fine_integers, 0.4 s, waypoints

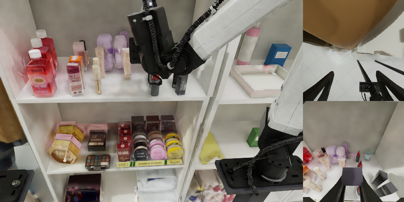R 324 -58 178, 98 0 -20, 1 -100 3, 27. L 270 480 305, 46 -1 -89, 3 -100 3, 94. Camera -257 2 420, 79 -12 -61, -10 -99 5
32441,-5795,17847,24192,432,19701,2676,26978,47968,30548,30356,620,7305,9400

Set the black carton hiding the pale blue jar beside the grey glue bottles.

33383,-2732,13610,26599,524,16705,2164,26974,47957,30562,30353,615,7310,9400
